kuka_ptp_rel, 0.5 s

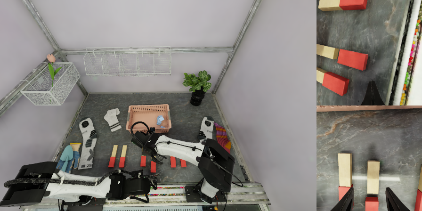R joints 59 99 67 -47 14 58, 211 -29 65, 30 4 -95, 0 -100 -4, 50. L joints -87 84 35 -13 -22 2, 76 -2 31, 38 -42 -82, -92 -19 -33, 0. Camera -50 -63 790, 64 -1 -77, -2 -100 0

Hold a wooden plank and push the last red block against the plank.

R: PTP_REL {A1 -0.03, A2 -0.25, A3 -1.02, A4 0.35, A5 -0.09, A6 0.15}
R: GRIP(49.7)
L: PTP_REL {A1 0.30, A2 -0.09, A3 0.15, A4 -0.31, A5 0.50, A6 0.18}
